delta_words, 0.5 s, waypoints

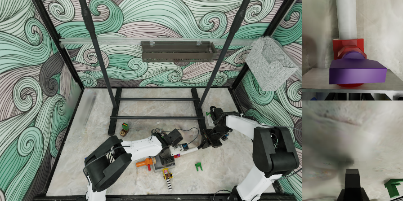R 297 803 329, -33 93 -16, 28 -7 -96, 14. L 95 815 270, 24 97 8, 25 2 -97, 30. Camera 844, 1 78 63, 100 -1 0

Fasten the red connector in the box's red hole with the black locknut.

R left 3 near 4 tipnear 17 cw 2 tipright 4 close 14 L right 9 up 4 away 3 tipaway 8 close 30
